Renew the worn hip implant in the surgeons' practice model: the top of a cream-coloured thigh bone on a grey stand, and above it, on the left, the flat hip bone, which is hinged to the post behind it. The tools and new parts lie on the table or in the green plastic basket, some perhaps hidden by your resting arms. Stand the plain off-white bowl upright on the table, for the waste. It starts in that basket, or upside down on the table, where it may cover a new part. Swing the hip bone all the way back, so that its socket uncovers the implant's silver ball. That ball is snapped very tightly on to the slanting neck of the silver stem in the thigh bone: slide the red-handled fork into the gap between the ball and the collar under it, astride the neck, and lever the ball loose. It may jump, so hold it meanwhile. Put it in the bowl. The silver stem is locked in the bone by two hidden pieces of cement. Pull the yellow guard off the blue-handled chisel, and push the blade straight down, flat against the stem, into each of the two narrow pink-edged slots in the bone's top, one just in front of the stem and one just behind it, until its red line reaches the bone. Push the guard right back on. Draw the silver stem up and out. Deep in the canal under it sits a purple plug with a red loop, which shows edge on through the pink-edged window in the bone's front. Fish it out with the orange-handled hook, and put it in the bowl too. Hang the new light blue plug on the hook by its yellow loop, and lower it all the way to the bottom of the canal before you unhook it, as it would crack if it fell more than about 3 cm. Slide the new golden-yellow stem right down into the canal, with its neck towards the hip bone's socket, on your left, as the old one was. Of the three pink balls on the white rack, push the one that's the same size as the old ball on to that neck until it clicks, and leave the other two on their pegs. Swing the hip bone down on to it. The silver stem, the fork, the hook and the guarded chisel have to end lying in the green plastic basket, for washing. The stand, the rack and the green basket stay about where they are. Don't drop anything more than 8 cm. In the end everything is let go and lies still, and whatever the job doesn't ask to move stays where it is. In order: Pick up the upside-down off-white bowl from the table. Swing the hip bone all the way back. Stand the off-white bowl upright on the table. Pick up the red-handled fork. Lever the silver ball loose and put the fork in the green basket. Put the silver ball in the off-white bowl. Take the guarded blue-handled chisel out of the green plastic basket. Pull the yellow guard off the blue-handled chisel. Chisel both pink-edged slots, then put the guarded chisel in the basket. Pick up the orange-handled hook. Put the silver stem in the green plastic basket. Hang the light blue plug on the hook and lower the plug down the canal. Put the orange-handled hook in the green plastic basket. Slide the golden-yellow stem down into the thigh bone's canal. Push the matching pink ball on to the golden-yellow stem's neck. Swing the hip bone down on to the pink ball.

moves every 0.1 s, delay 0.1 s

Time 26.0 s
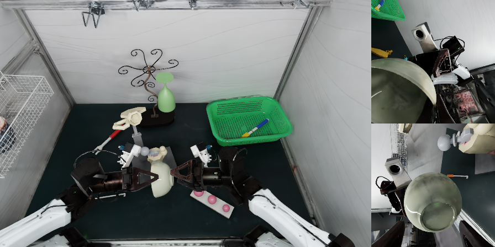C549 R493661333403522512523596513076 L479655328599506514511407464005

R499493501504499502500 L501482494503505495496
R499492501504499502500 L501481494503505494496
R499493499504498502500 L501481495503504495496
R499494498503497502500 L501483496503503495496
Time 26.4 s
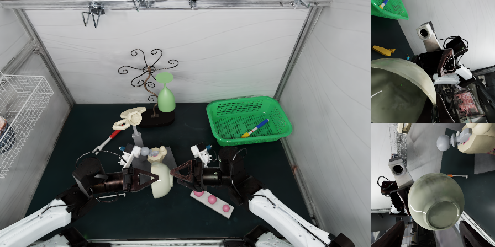C549 R493661333403522512523596513076 L479655328599506513510407464005

R506495495502497501500 L501486497502502496496
R512496493501497501500 L501489498502501497496
R524493492502497501500 L500495499502501500496
R531491488502497501500 L500501500501501502496
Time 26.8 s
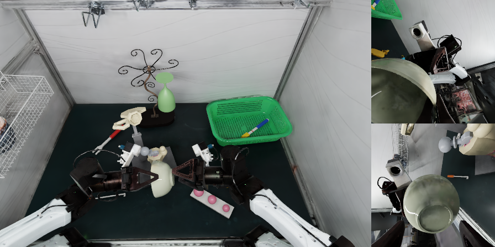C549 R496659333403520513522597514076 L479651327599501510505408462005

R528493487502496500500 L499515497503503510496
R520495486501495500500 L499529495504504516496
R510500487499495499500 L498538492506506522496
R504503489499496500500 L497543489508508526496
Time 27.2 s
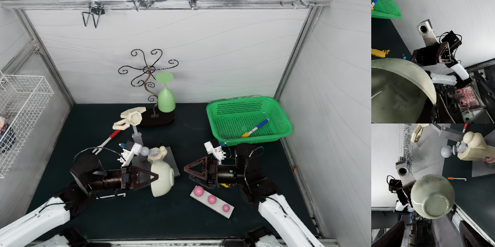C549 R504656333403519514521596516076 L479652326599508507511411457005

R501502491499496500500 L497543489509509528496
R501501493500497500500 L496543488510510529496
R501502494 L495544488510509529496
R501501495 L494545486510509530496
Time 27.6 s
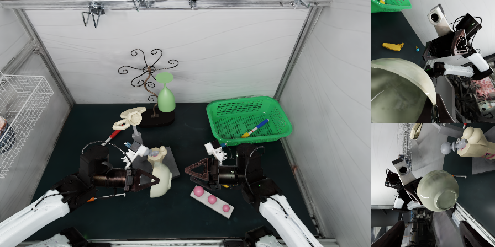C549 R504656332403519513521597515076 L480657326596527503525419447005

R501500495 L493544486510509530496
R501500496 L492543488510509530496
R500500498 L491542489511509530496
L490542488511509531496
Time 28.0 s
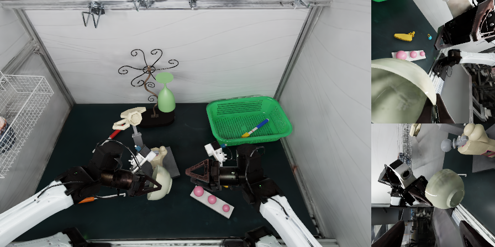C549 R505656331402519511521596516076 L480666324586551500539434435005

L489541488511509531496
L487540488511509531496
L486540489511509531496
L485540489511509531496
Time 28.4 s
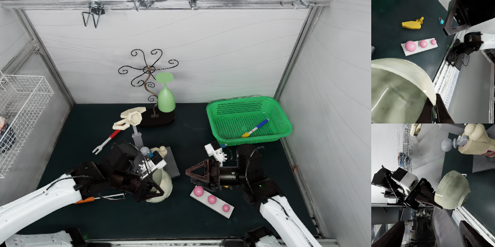C549 R505656331402519511521596516076 L481672322574568499545450426005

L484539489511508531496
L483538490511508532496
L482537491511508532496
L481536492512508532496
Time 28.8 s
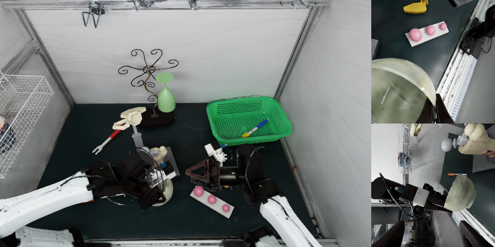C549 R505656331402519511521596516076 L482679319556583502548469418005

L479536491512508533496
L477535491512509533496
L476534492512509534496
L474534493513508534496
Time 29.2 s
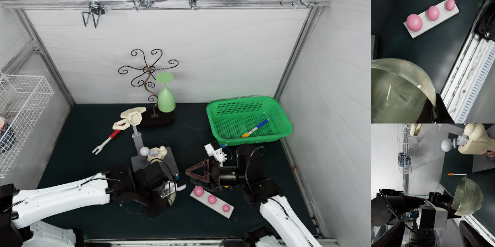C549 R505656331402519511521596516076 L484686316537593506544488411005

L473533493514508535496
L471531494514509535496
L473531495513508533496
L475531495512508530496
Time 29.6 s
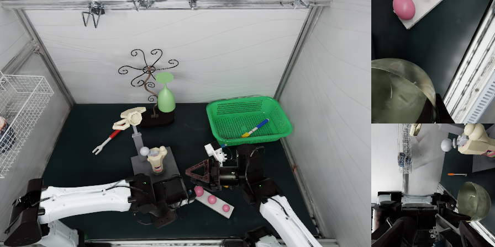C549 R504656331402519511521597516076 L486694313517598513537506407005

L474531497510506526496
L473529499508505522496
L472525501507503519496
L472520502506503517496
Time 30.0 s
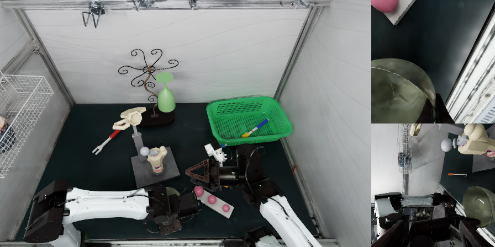C549 R504656331402519511521596516076 L487702311506598518530516406005

L470520501505502517496
L467521501505502517496
L465522500505502517496
L464523500504502517496
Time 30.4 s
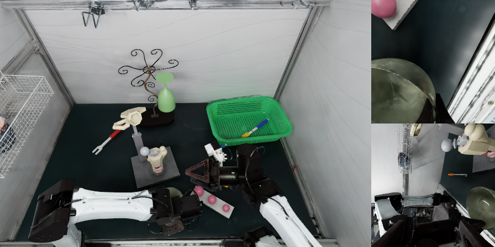C549 R504656331402519511521596516076 L489704312506598520529517406005

L465522500504502517496
L465521500504502518496
L463520500504502518496
L463517500504502518496
